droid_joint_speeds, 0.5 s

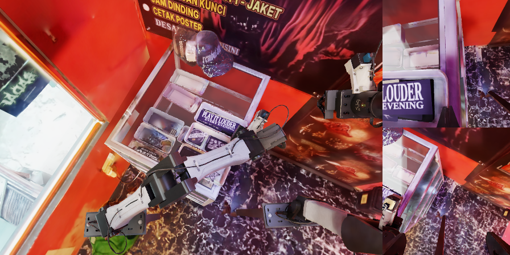R joints -13 77 98 -83 -6 -12, 278 -360 302, 47 -1 -88, -1 -100 1, 92. L joints -66 140 119 -48 -28 -28, 291 -164 43, 56 -10 -82, -48 -85 -23, 2. Camera 26 38 847, 35 -1 -94, -5 -100 -1

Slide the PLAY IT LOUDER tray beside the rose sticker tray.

[0.00, 0.00, 0.00, 0.00, 0.00, 0.00, 0.00, 0.00, -0.01, -0.02, 0.02, 0.00, 0.02, 0.56]
